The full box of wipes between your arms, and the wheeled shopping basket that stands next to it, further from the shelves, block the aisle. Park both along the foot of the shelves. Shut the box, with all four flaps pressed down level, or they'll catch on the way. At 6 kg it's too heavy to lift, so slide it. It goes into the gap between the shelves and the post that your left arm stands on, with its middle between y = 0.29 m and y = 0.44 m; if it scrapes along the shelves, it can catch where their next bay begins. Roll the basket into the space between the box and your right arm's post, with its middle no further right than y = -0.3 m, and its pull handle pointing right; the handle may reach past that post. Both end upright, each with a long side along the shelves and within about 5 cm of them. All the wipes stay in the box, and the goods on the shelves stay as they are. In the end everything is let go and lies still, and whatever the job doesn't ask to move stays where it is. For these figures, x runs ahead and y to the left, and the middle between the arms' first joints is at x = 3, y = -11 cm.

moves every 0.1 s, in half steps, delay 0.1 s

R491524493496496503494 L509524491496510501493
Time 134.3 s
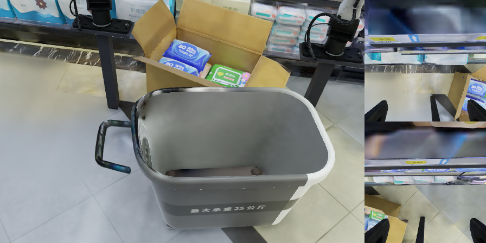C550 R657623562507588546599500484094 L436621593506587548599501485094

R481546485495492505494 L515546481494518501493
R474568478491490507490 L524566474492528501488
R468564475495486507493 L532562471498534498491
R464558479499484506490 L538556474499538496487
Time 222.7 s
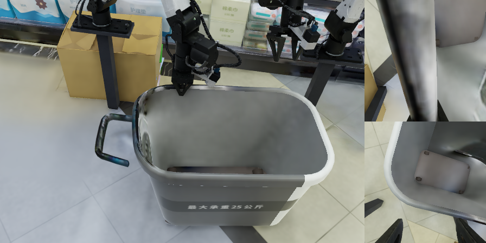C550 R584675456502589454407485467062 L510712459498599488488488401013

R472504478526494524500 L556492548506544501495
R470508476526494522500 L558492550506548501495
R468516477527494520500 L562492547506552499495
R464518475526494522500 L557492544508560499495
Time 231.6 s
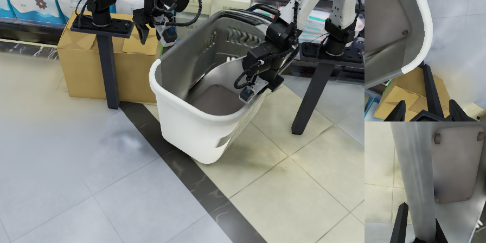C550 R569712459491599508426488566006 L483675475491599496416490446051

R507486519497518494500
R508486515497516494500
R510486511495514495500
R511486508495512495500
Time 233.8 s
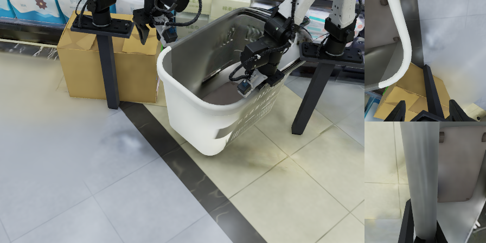C550 R571710462497600507434492575006 L483675475491599496416490446052

R427502515501528504500
R434512529502534502500
R442520541506536499500
R453522552508538497500
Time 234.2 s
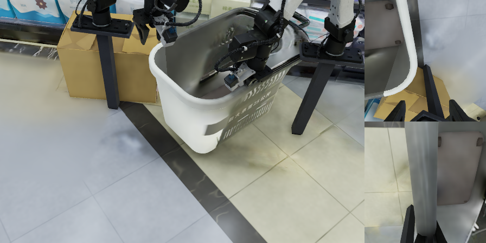C550 R560708464494600504442493581005 L483675475491599496416490446052

R460522557507540495500
R467522562507542495500
R473522563507542495500
R475522563507542493500
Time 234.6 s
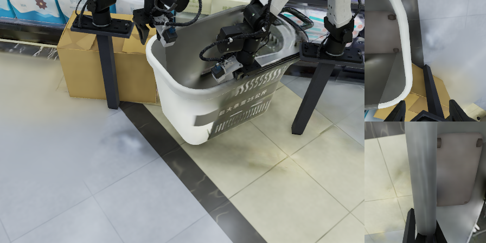C550 R553708471494600505454493588005 L483675475491599496416490446052

R475522563507542493500
R473522563507542493500
R473522563507542493500
R469522561507544493500
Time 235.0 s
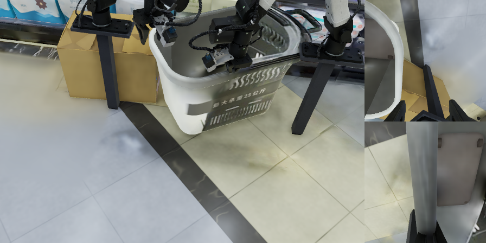C550 R548708480495600506468493594005 L483675475491599496416490446052

R467522562507544493500
R465522562507544493500
R465522564507544493500
R464524566505544491500
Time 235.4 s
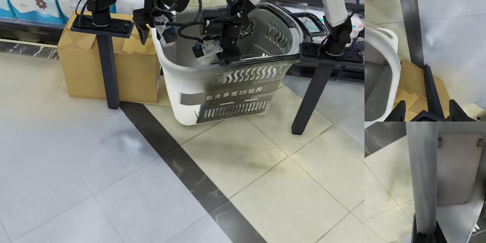C550 R542708488496600506483493598005 L483675475491599496416490446052

R467524564505544491500
R479524550505536491500
R486526541505532491500
R489524534505528491500
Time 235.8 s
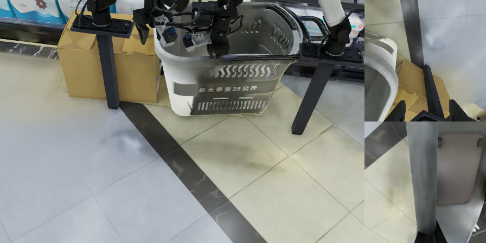C550 R536708495497600507497493600005 L483675475491599496416490446052

R489524532505526491500
R492524530505524491500
R496524527505522491500
R496526527505522491500
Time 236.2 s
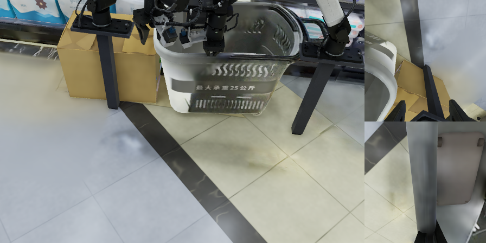C550 R533708498498600507503493600005 L483675475491599496416490446052

R496526527505522491500
R496526529505522491500
R500526524505520491500
R502528524505520493500
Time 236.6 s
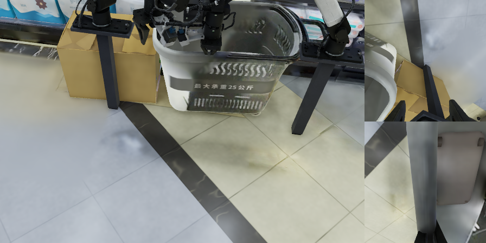C550 R532708500498600507506493600005 L483675475491599496416490446052

R502528524505520493500
R503528522505518493500
R503528520505518493500
R503528518505516493500
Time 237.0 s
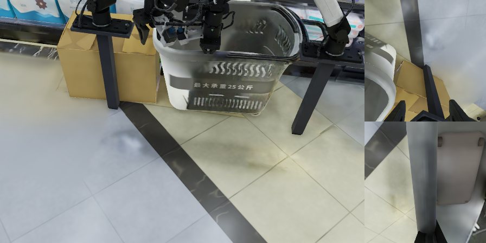C550 R531708501498600507508493599005 L483675475491599496416490446052

R502528516505516493500
R502528516505516493500
R502528516505514493500
R506526515503514493500
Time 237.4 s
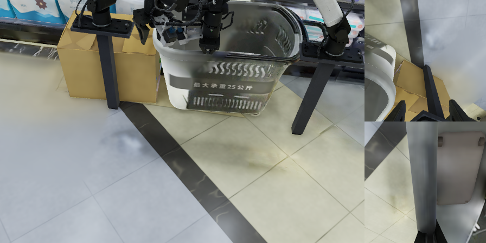C550 R531709501499600507511493599006 L483675475491599496416490446052

R510518513503510493500
R509510509501506496500
R508508501
R507508495
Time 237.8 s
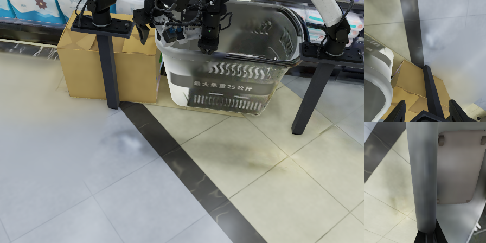C550 R531710503500600508516492598006 L483675475491599496416490446052

R505508495
R505508495
R505508495
R505508495
R506508497
R506508499
R506508499
R506508499
R506508499499498496540
R506508499499498496540
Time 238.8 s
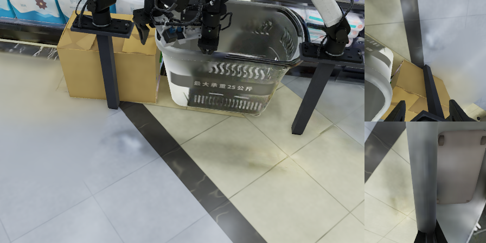C550 R531711503501600508516492598023 L483675475491599496416490446052

R504502499500498498524
R498494500
R494490501
R496490501
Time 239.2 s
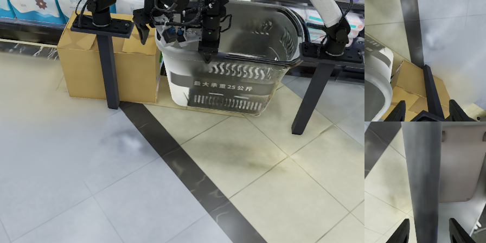C550 R532712503503600508516491598046 L483675475491599496416490446052

R496490501
R493466497
R495440495
R493414493
R488390490501498506500
R499380478501496508506
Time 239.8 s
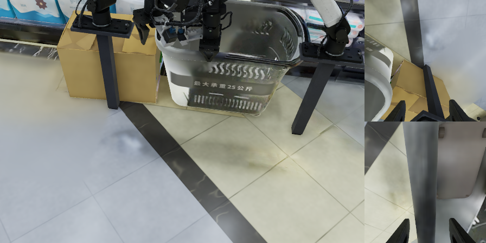C550 R533707503506600508516491598046 L483675475491599496416490446052

R515384469501492508506
R542408457501488504500
R559432452500486502500
R577456450500484498500
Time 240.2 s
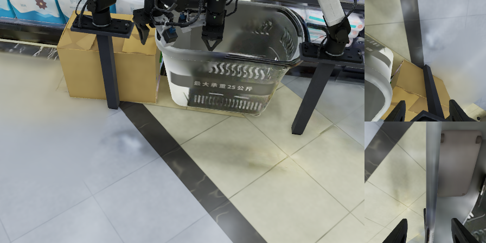C550 R536693498501600508511492599051 L483675475491599496416490446052

R579468449500482498500
R573470448500482502500
R569468449501482504500
R565466449499482506500
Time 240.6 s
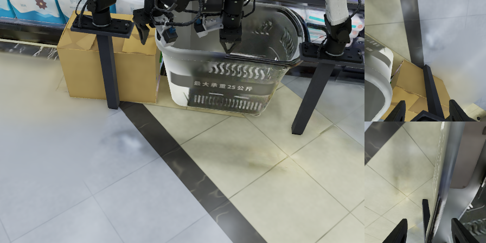C550 R549690489504600509501491600051 L483675475491599496416490446052

R561468450499482508500
R541476467499488508500
R536480470499490506500
R532484473499492506500
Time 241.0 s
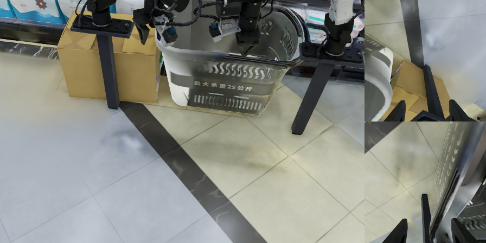C550 R557686483502600509492491599051 L483675475491599496416490446052

R538484472499492506500
R529482475499494506500
R524482482499498506500
R522486484499500506500
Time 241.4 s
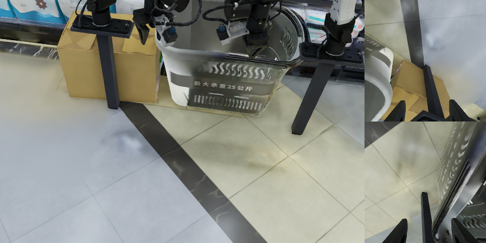C550 R562685479501600509487491599051 L483675475491599496416490446052

R526490486499500504500
R524488486
R520488487499500504500
R521488489
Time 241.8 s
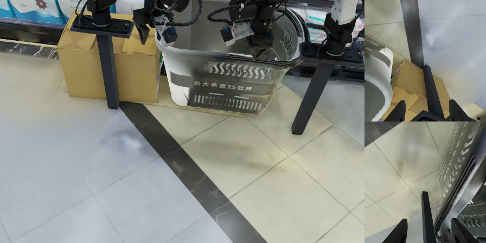C550 R565684477501600509485491598051 L483675475491599496416490446052

R522490488498500502500
R521490491
R517490493
R514492498
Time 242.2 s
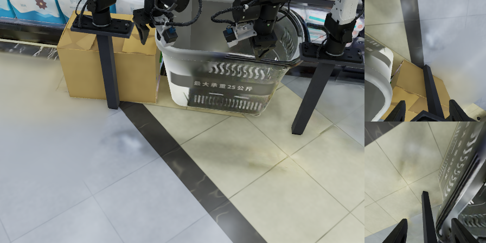C550 R566684476500600509483491598051 L483675475491599496416490446052

R512492500
R512494500
R512494500
R510494498
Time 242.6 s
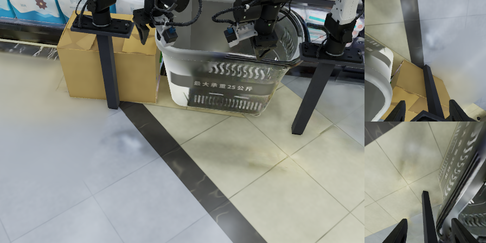C550 R567683476500600509484491598051 L483675475491599496416490446052

R506496497
hold
hold
hold
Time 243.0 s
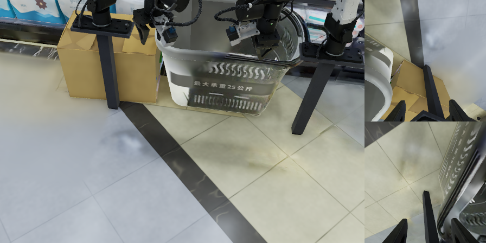C550 R568683476499600508485492598051 L483675475491599496416490446052

hold
hold
hold
hold
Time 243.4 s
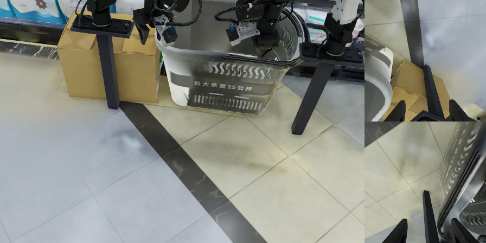C550 R568683476499600509485491599051 L483675475491599496416490446052

hold
hold
hold
hold
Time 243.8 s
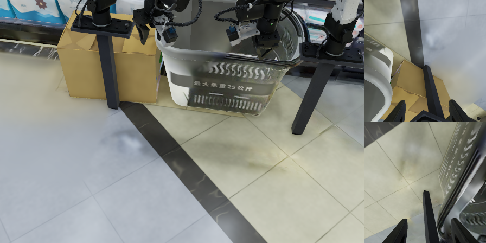C550 R568683476499600508485492598051 L483675475491599496416490446052

hold
hold
hold
hold
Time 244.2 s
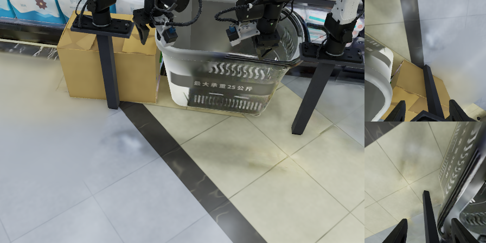C550 R568683476499600508485492598051 L483675475491599496416490446052

done
